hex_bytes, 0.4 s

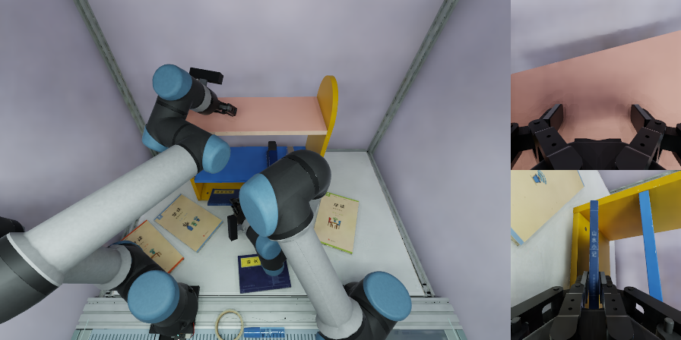R -97 810 496, -48 39 79, 0 -90 44, 12. L -121 466 651, 23 73 65, 94 0 -33, 78. Camera 898, -1 77 64, 100 1 0

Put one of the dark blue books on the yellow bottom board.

78F86F8E6800800800FEE800800800800800800143
